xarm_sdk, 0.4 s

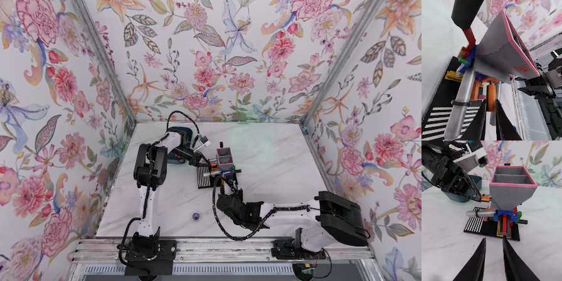R 232 0 133, 89 22 -41, 24 -97 0, 27. L 344 76 125, -28 -88 -38, -72 -6 69, 15. Camera -124 71 882, 63 -1 -77, 0 -100 1
right.set_servo_cartesian([231.7, -0.4, 133.0, 179.7, -66.1, 14.4])
right.set_gripper_position(246)
left.set_servo_cartesian([344.4, 76.2, 125.0, 118.7, -38.1, -36.5])
left.set_gripper_position(140)

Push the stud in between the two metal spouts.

right.set_servo_cartesian([231.8, -0.6, 132.9, 179.7, -66.1, 14.4])
right.set_gripper_position(247)
left.set_servo_cartesian([345.5, 77.8, 122.6, 116.2, -39.0, -34.6])
left.set_gripper_position(0)
